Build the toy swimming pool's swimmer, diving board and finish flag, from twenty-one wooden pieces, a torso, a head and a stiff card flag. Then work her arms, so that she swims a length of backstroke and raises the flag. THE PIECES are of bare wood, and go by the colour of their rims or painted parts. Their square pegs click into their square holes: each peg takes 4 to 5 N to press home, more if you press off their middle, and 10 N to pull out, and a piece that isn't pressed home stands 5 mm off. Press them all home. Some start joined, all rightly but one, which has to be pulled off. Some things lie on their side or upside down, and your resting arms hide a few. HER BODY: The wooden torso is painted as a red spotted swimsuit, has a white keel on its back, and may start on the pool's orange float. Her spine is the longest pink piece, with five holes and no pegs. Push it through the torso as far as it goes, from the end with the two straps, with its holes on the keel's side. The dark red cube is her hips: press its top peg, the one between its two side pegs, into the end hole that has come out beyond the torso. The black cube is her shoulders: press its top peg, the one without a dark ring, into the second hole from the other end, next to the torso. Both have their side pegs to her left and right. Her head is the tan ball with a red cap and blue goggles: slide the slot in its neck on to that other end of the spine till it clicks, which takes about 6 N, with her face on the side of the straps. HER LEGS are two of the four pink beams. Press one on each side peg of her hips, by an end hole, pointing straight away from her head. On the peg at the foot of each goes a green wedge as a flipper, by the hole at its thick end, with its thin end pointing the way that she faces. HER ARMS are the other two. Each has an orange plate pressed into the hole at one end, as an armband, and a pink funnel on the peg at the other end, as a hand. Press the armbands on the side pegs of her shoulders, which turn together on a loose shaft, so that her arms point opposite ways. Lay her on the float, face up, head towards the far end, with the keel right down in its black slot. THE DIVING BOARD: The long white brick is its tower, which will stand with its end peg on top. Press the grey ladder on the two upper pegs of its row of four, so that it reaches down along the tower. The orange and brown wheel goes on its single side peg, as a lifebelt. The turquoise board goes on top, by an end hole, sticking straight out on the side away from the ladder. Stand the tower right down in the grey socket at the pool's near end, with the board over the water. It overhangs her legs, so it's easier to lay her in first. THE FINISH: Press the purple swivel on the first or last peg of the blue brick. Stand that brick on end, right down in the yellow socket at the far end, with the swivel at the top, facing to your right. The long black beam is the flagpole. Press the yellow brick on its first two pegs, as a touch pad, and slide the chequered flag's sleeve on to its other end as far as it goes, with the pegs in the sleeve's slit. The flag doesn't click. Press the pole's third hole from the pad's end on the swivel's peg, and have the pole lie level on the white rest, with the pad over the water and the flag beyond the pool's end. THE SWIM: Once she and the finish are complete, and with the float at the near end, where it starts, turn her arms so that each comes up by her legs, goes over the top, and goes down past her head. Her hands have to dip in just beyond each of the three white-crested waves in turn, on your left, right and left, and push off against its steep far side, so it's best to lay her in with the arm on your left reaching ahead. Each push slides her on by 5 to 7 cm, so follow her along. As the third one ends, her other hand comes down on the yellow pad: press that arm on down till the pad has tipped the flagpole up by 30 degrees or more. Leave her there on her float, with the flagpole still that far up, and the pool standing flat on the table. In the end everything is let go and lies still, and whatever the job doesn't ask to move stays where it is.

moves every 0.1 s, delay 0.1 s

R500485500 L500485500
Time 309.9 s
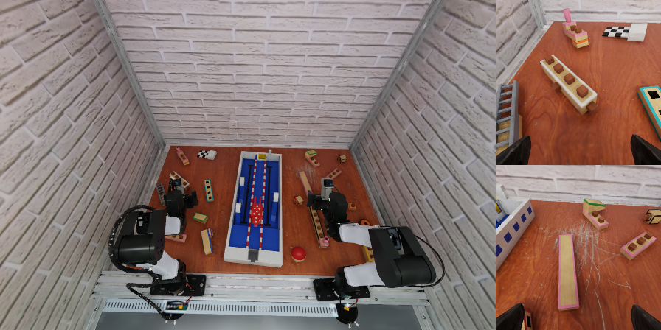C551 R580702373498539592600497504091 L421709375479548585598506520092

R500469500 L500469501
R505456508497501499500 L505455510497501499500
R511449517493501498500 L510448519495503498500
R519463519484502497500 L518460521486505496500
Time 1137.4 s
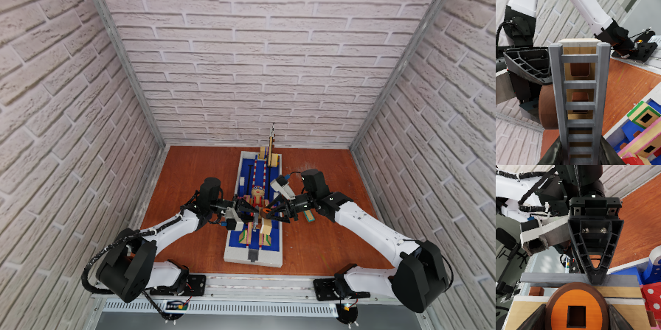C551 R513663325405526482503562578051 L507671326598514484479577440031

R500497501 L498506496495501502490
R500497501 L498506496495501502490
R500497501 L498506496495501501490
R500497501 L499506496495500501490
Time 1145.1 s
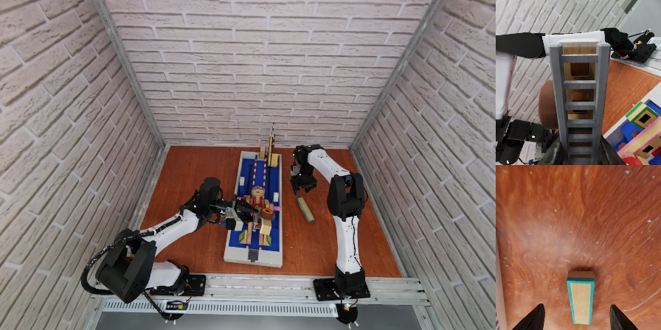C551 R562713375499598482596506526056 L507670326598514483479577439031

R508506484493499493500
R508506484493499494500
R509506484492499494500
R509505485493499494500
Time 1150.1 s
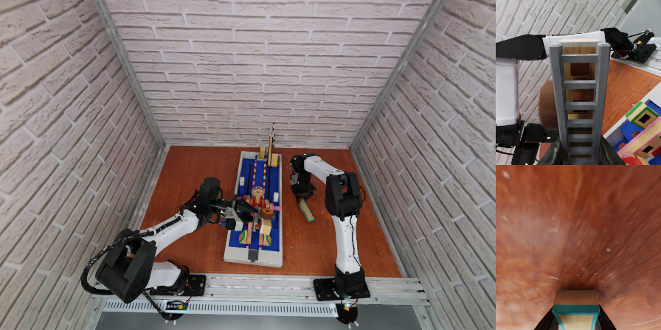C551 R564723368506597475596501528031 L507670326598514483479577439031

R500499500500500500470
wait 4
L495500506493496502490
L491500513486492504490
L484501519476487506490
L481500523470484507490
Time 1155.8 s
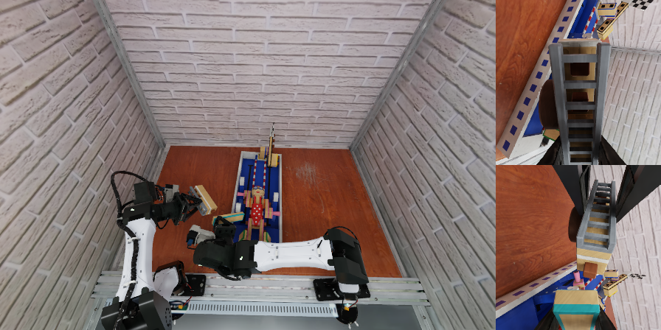C551 R471675324470542586525417550030 L454670339572552546539415535031

R497488507502502506490
R497488507502503506490
R497488507502503506490
R497488507502503506490
R497488507502502506490
R497488507502502506490
R497488507502502507490
R497488507502502506490
R497488506502502506490
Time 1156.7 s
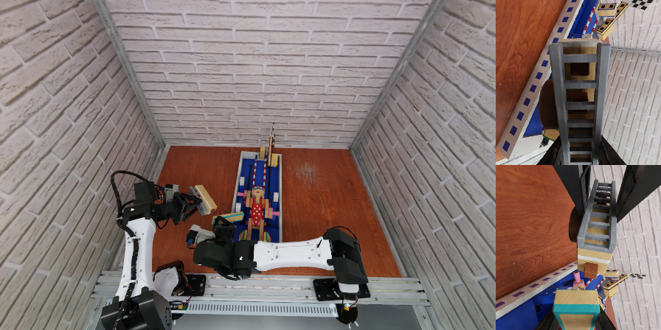C551 R471675324470542586526417549030 L454669339572552546540415534031

R498489506502502505490
R498489506502502505490
R497489506502502505490 L499502498500498497490
R498489506502502505490 L498504496499497495490
R498489506502502505490 L500504493499497495490
R498489506502502505490 L504504490498498496490
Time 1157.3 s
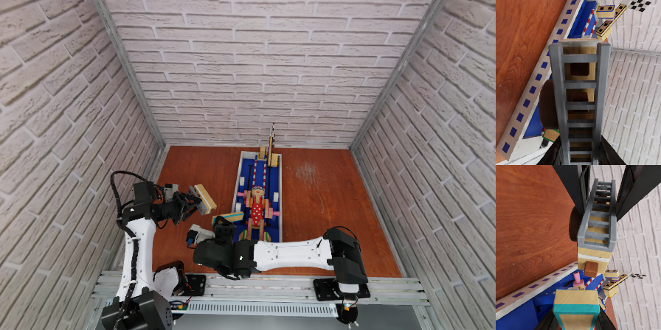C551 R471675324470542586526417549031 L453670339571551548538414535031

R498489506502502505490 L507503489498500496490
R497489506502502505490 L506503492498500496490
R498490505502502505490 L504505493497500496490
R498491503501501504490 L504506494497500496490
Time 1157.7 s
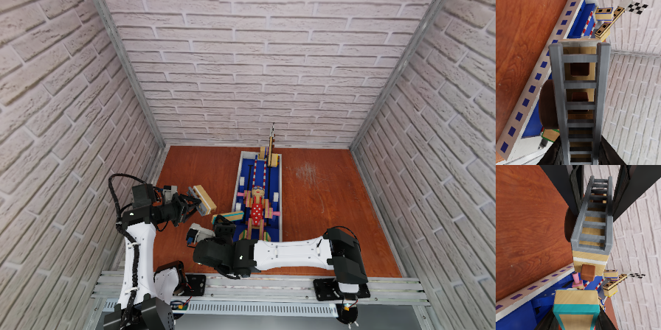C551 R471674325470540587528417548031 L454669338571551549538414535031

R498492502501501503490 L504505494498500496490
R498493501 L504505494498500496490
R498493501 L504505495498501497490
R498493501 L503504495498501497490
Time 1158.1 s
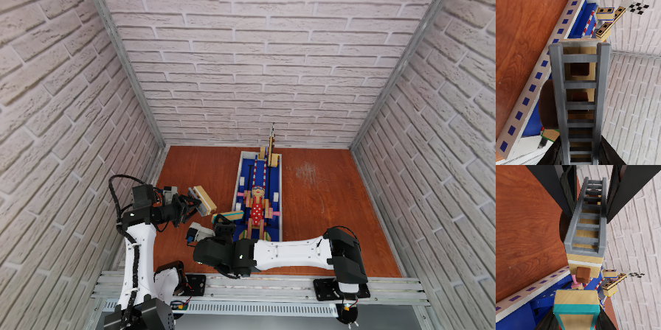C551 R471674325470540587529417548031 L454669338571551549537414535031

R498494501 L503504496498501497490
R498494501 L503504496498501497490
R498495501 L503504496498501497490
R498496501 L503504496498501497490
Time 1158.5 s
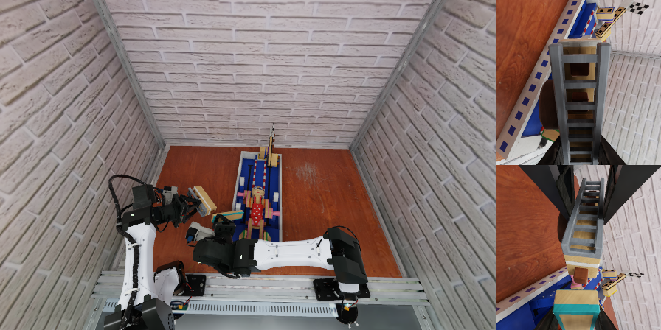C551 R471673325470540587529417548031 L454669338571551549537414535031

R498496501 L503504496498501497490
R498496501 L503504496498501497490
R498496501 L503504496498501498490
R498496501 L502503497
R499497501 L502502497
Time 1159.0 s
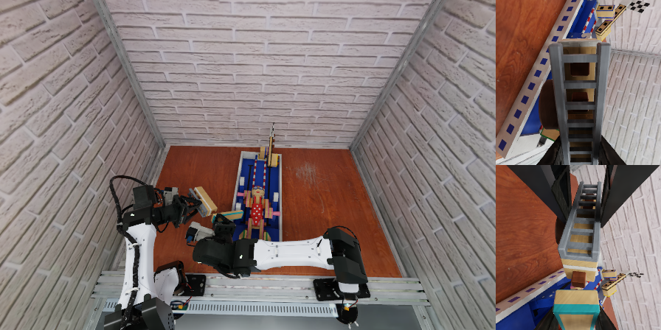C551 R471673326470539587530417548031 L454670337572550548536414536031

R499498501 L501502497
L501502498
L501502498
L501502498
L501502498
L501502498
L501502498
L501502498
L501502498
L502499497500501502490
L503496497501502505490
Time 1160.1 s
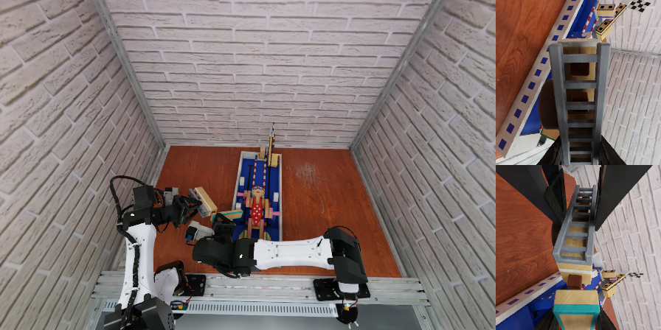C551 R470672326470539587531417547031 L455670337572550547536414536031

L502496498502502505490
L500495500502500505490
L497495502503499505490
L496495502503499505490
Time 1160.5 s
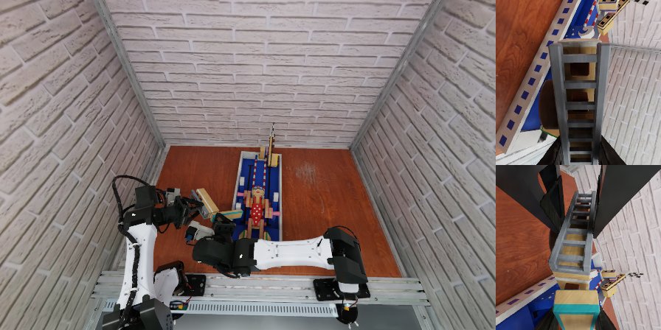C551 R470672326470539587531417547031 L456670336573551545537414536031

L496495503502499504490
L496495503502498504490
L496495503502498504490
L496494503502498504490
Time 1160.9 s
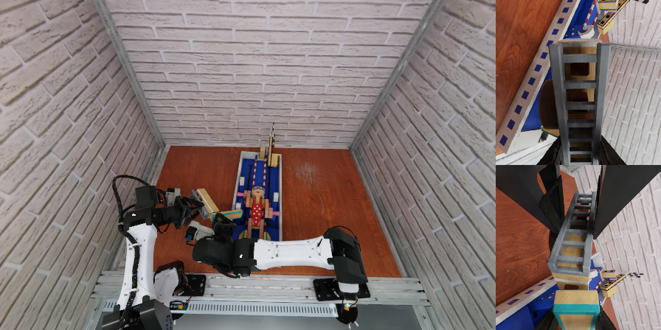C551 R470672326470539587531417547031 L456670336574551545538414535031

L496495503502498504490
L496495503502498504490
L496495503502498504490
L496495503502498504490
L496495503502498504490
L496495503502498504490
L497496502502499502490
L499498501
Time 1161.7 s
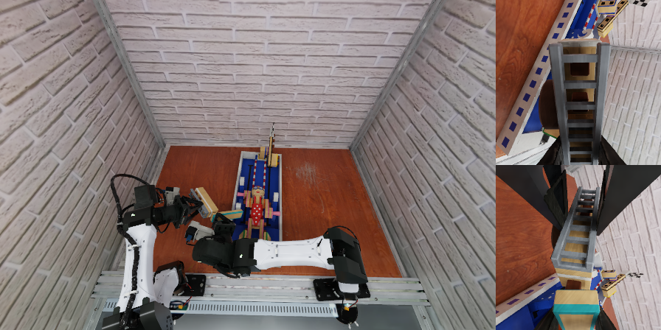C551 R470672326470539587531417547031 L455669336571552547540415534031

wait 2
L500499499
L502499498
R500500501 L504499495499500500490
R500499502500500501490 L505500494498501499490
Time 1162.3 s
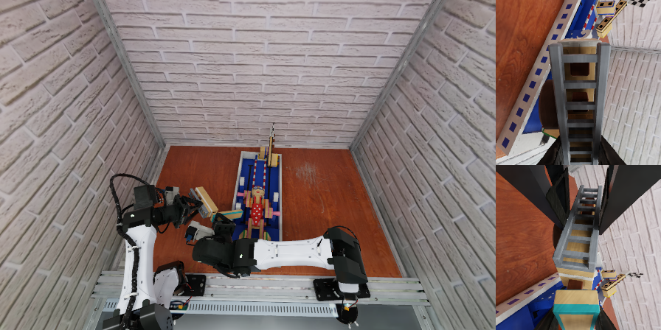C551 R470672326470539587531417547031 L456668336571552547540415533031

R500499502 L505501494497501498490
R499499503 L506502493496501497490
R499499503500501502490 L506502493496501497490
R499499503 L507501492496502497490
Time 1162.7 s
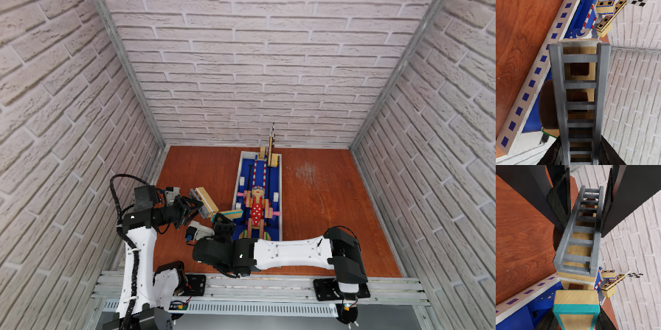C551 R470672326470539587530417547031 L456668335571552548540415534031

R499498503 L507502492497502496490
R499498503 L507501492497502496490
R499498503 L506501493497502496490
R500499503 L506500493496502496490
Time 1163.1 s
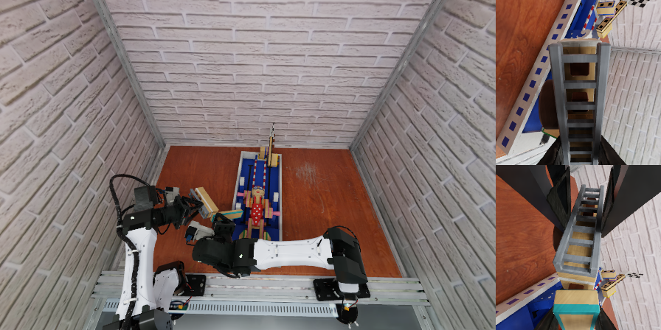C551 R470672326470539587530417547031 L456668335570553548541415533031

R500501502 L506498493497502496490
R500502502499500501490 L505496493497502496490
R501505502499500499490 L506493493497503495490
R502509502 L507491493498503494490
R503513502498500496490 L508491492498503493490
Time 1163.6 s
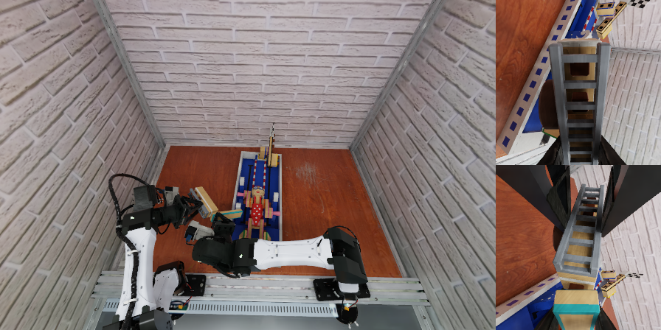C551 R470672326470538587531417547031 L456667335570553548541415534031

R503516502498499495490 L509491492499504493490
R504518501498499494490 L510491492499504492490
R504520501497499493490 L510489493500504492490
R504520501497499493490 L510489492500504492490
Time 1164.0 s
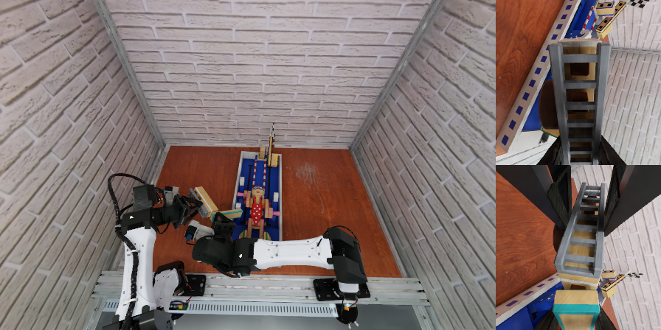C551 R470672326470538587531417547031 L456667335570553548541415534031

R504520501497499493490 L510489492500504492490
R504520501497499493490 L511491493497505489490
R504519501497499494490 L511493493493506487490
R504517501498499494490 L511495494490507485490
R504513501498499495490 L512495494489507483490
R504510500499499496490 L512494493490507482490
R503507500499499497490 L512495492489507482490
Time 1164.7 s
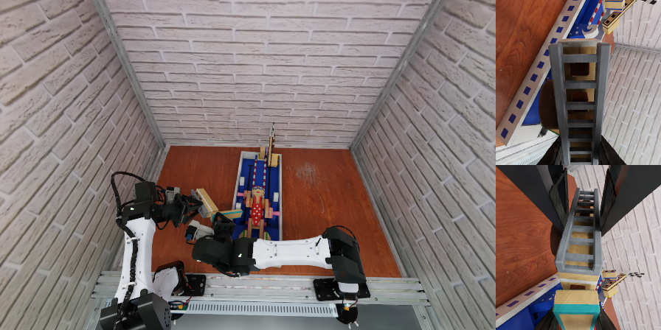C551 R470673327470539587531418547031 L456670336574554540537417542031

R502504500499499498490 L511495492492506485490
R502500500500500499490 L511495491494504488490
R501496501500500501490 L512493488496503490490
R500492502501501503490 L513493485495503490490
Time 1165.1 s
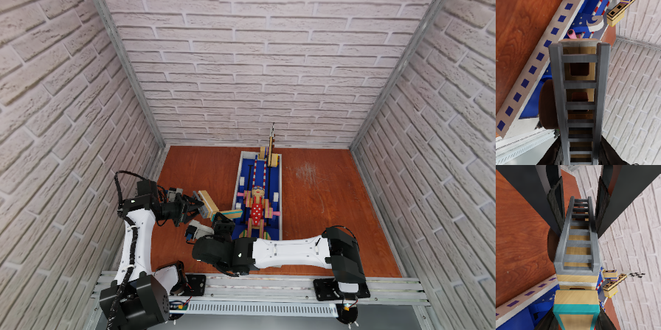C551 R470673327470539587531418548031 L456671336578552535534418546031

R500492504501501504490 L515492482494503488490
R500491505501501504490 L516490480493503487490
R500491506501502505490 L518490479492503486490
R500490507501502505490 L520489477491504484490
R500490509501502506490 L522488475490504483490
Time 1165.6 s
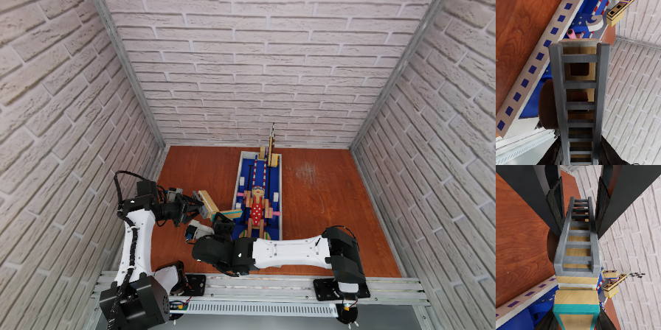C551 R470673327470539587531418547031 L456671336578552535535418545031

R499489510501503506490 L523487473489504481490
R499489510501503506490 L523487473489504481490
R500489510501503506490 L523487473488505481490
R500490510501503506490 L523488474488505481490
R500491510501502506490 L522489475489505482490
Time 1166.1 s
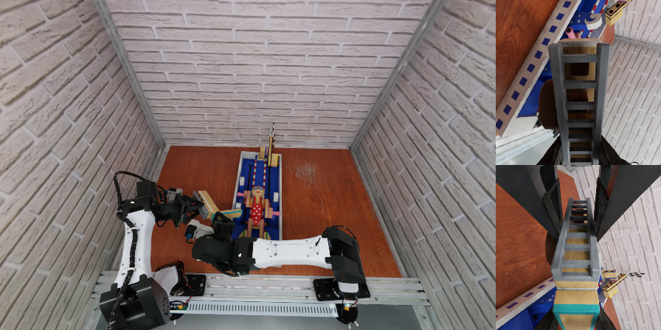C551 R470673327470538587532418547031 L457670335578551535534418545031

R500491510500502506490 L522489475489505482490
R500491510500502506490 L522489475489505482490
R500491510500502505490 L522489475489505482490
R500491510500502506490 L522489475489505482490
R499491509500502506490 L522489475489505482490
R500491510500502506490 L522489475489505482490
R500491510500502506490 L522489475489505482490
R499492507501501505490 L515493483492504487490
R499493504501500505490 L510496490495503492490
R499493504501500504490 L509497491495503493490
R499492501501500504490 L504498496497502496490
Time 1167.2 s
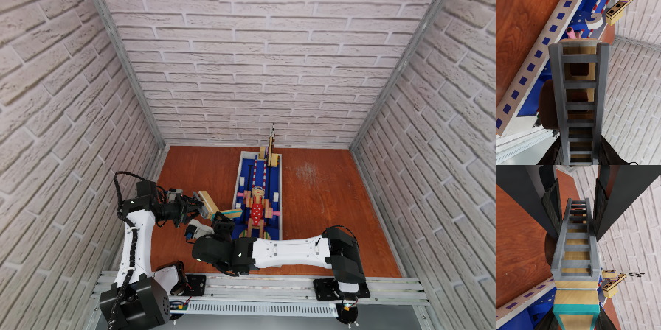C551 R470673327470538588532418547031 L457670335578551535533418546031

R499491498501499504490 L501500499499501498490
R500490496501499503490 L499502501500500500490
R500490494501499503490 L496503503501500501490
R500489492501498503490 L495504505501499503490
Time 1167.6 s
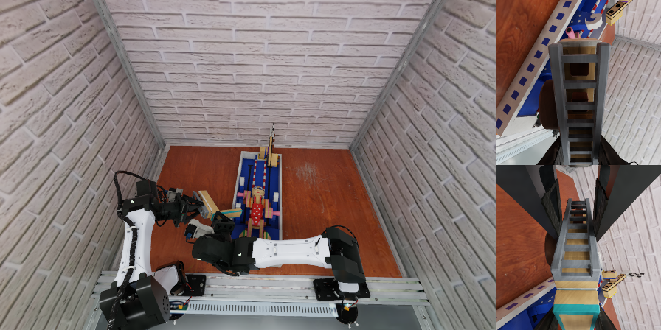C551 R470672327470538588532418547031 L457670336579551535533418546031

R500489491501498503490 L493505507502499504490
R501489492501498503490 L493505507502499504490
R501489493501499503490 L493505507502499504490
R502489494501499503490 L493505507502499504490
R501489495501499503490 L495504505501500503490
R501490497501499503490 L498503503501500501490
R501490497501500503490 L499502501500501501490
R502490497501500503490
R501489496501500503490 L499502501
R501490496501499503490 L499502501
R501489495501499503490 L499502501
R501490495501499503490 L499502501
R501489495501499503490 L499502501
R501490495501499503490 L499502500
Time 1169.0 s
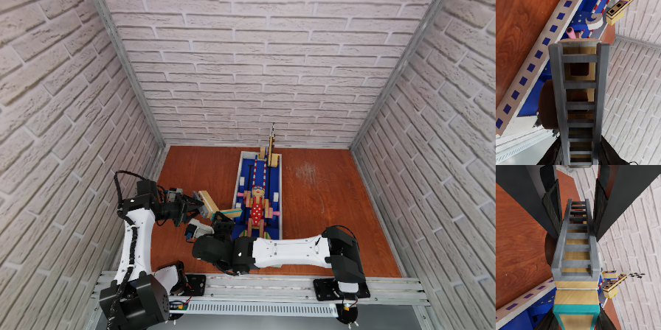C551 R470673328470538587532418547031 L457670336579551534533418546031

R501489495502499503490
R501489495502499503490
R501489495502499503490
R501489495502500503490
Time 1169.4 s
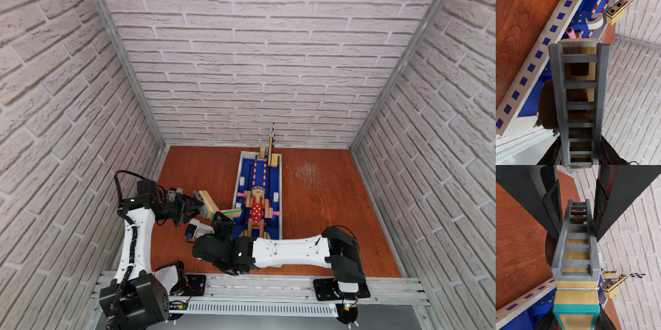C551 R470673328470538587532418547031 L457670336579552534534418546031

R501489495502500503490
R502489497501500503490
R502489497501500503490
R502489497502500503490
R502489497502500503490
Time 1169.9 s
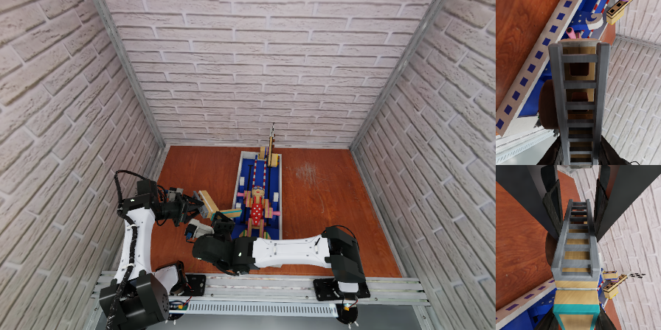C551 R469673328470538587533418547031 L457670336579552534534418546031

R502489497502500503490
R502488497
R502488497
R503488497
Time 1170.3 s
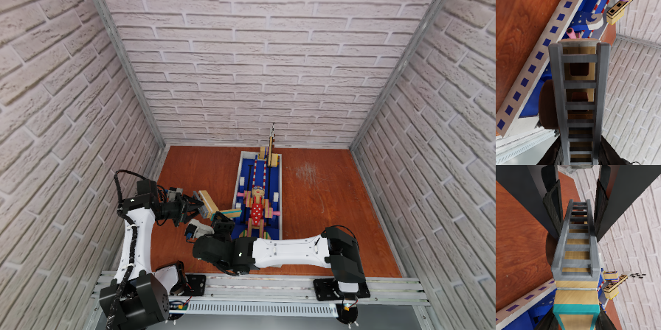C551 R469673328470538587533418547031 L456671336578552534535418545031

R503488497
R503488497
R503488497
R503488497
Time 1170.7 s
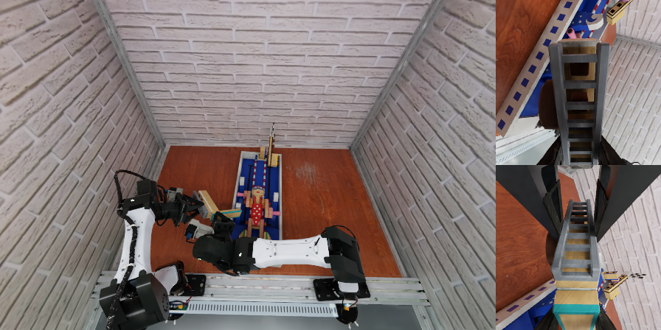C551 R469673328469538587533418547031 L456671336578552534535418545031

R503488497
R503488497
R503488498
R502489498
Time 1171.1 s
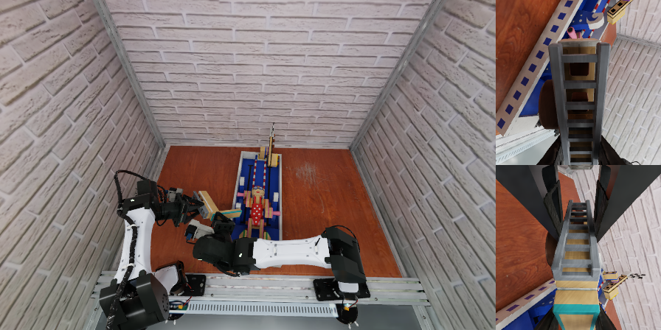C551 R469673327469538587533418547031 L457671336579552534535418546031

R502489499
R502489499
R500493499500500502490 L500499501500499499490
R498498500 L501498500500500498490
R498497500 L501498500
R499497500
R499497499 L501498500500500498517
R499497499 L501498500500500498517
R499497500 L501498500500500498515
R499497500 L503499499
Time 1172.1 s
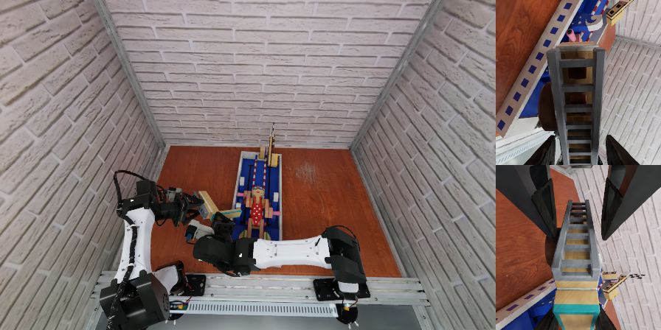C551 R469673327469537587532418547031 L456670336578552535535418545047

R499497500 L504499498498501498500
R499497500 L504499497498501498500
R499497500 L499496495498500498500
R499497500 L494493493498500498500
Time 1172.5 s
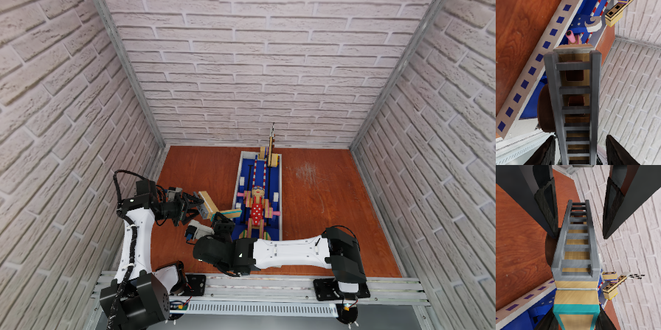C551 R469673327469538587532418547031 L456670336578552535535417544047

R499497500 L490490490497500497500
R499497500 L490488488497502497500
R510484495501497504490 L495488487497503497500
R521471490502494507490 L500488487498504497500
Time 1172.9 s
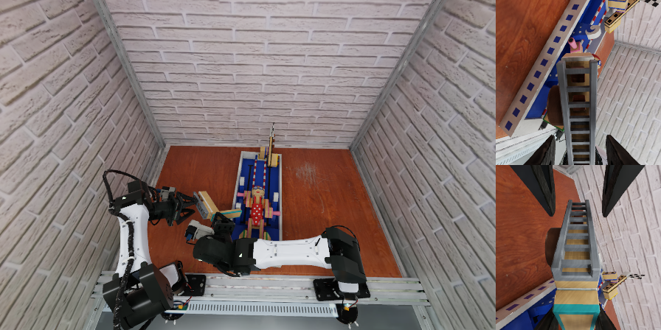C551 R470673327469538587532417547031 L450668336576553537535418545047

R536452482505490511490 L503489489498504497500
R540436477507487517490 L503491492498503498500
R543432471510484520490 L503492495498503499500
R541435468513483520490 L503491496498502500500
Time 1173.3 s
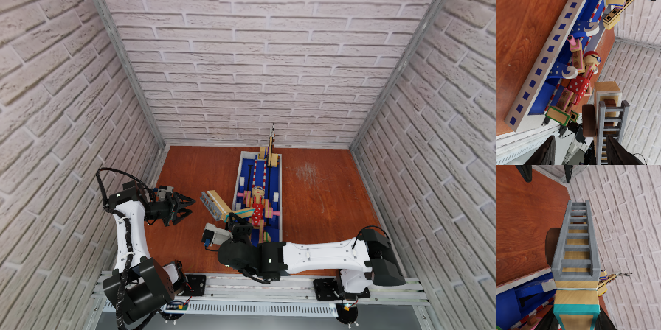C551 R487658320457528586535417544031 L449666335576553536538417542047

R539445464518481513490 L501489499500503504500
R537451461522479507490 L500488502501504507500
R529461464525479496490 L500488505504506513500
R523468468528479488490 L499490508505507516500
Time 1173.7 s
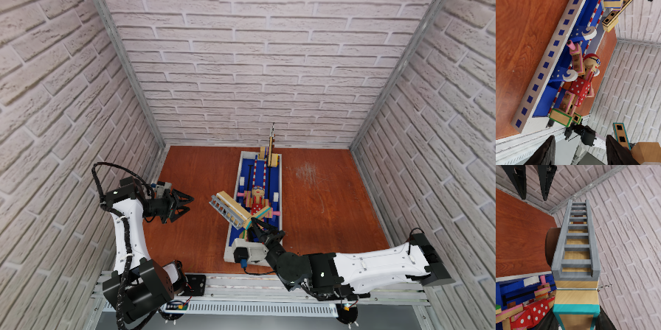C551 R503644308439508579534413535031 L448663336572558537547419536047

R512479473528479479490 L498493510507507519500
R505491474528479473490 L495495513508507521500
R499502474527478467490 L494498514509506522500
R495511474527477463490 L493499516510506523500
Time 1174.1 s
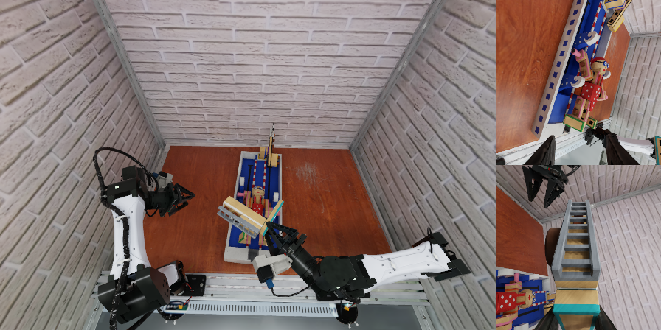C551 R511637303429502570513402515031 L447661340562569537566428523047

R493517475525475460490 L492502517510506523500
R492516476522474460490 L492501517512506524500
R492515477518473460490 L491502518513507524500
R493518479515474460490 L491502518514507525500
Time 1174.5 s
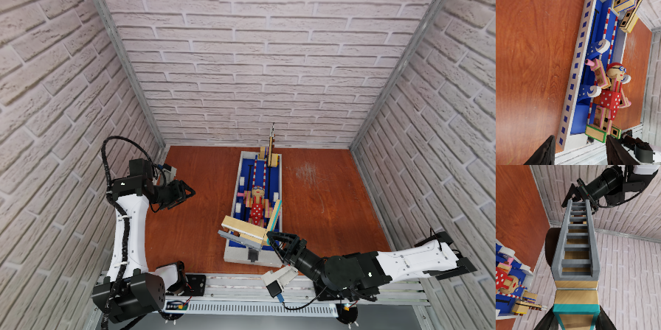C551 R511641297420517557474404492031 L446662344549578540582443511047

R493525482511474458490 L491504519514507525500
R492533484508475456490 L491507519514507525500
R492539486502476454490 L491510517513506523500
R493542487497478454490 L490512516512505522500
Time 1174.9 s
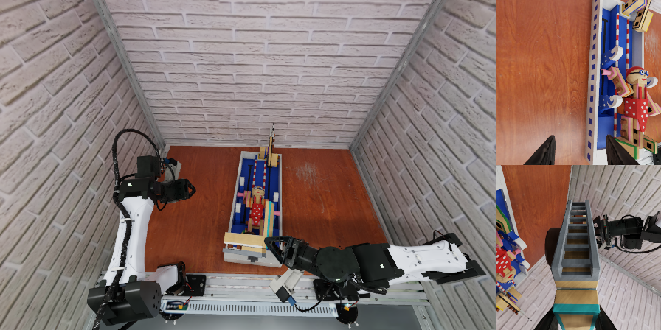C551 R510645296422544546442422476031 L444664349533581548593464497047

R494544490491482454490 L491510515511505519500
R496545492487487454490 L493508515510504517500
R497548497483495455490 L494507513509504515500
R498550500481502456490 L496507512509504513500
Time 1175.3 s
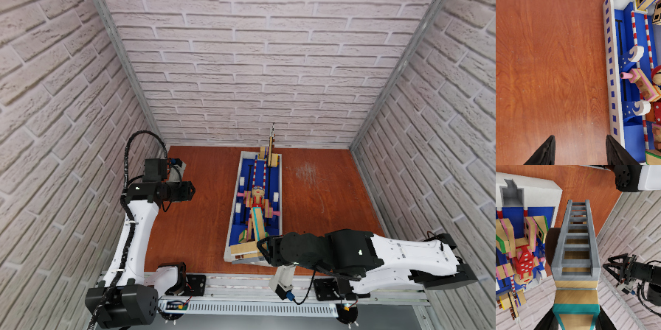C551 R506655297444575535417450474031 L442668353522582553598481489047

R501548505483510461490 L497506510508503511500
R503544507484516465490 L498505509507503509500
R507536507487518471490 L499503508506502507500
R508529507489518476490 L499503507506502506500
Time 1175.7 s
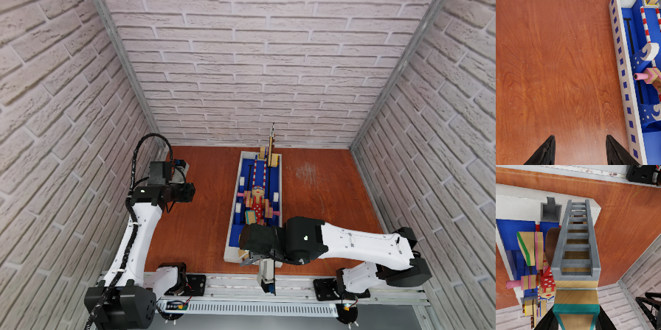C551 R503666301476592531403478489031 L441671355515581557599491486047

R509524505491515480490 L500503506505502505500
R510520504492513483490 L501502505504502504500
R509518503493511485490 L502501504504501503500
R509517503494509486490 L502501504503501503500
